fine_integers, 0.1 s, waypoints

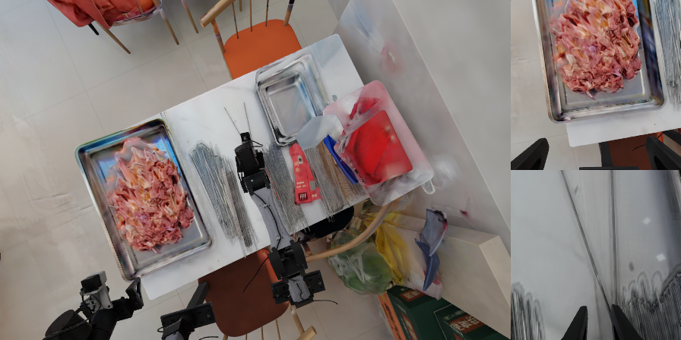R 575 -187 60, 50 -6 -86, -8 -100 2, 23. L 275 271 314, 44 -1 -90, -1 -100 1, 92. Camera 454 -176 1031, 5 -2 -100, -27 -96 0
57522,-18666,6043,29935,-1128,8125,2300,27542,27057,31426,30490,-139,7143,9200

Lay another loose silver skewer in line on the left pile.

60712,-20706,4402,30145,-816,8277,2358,27526,27052,31435,30487,-137,7144,9200
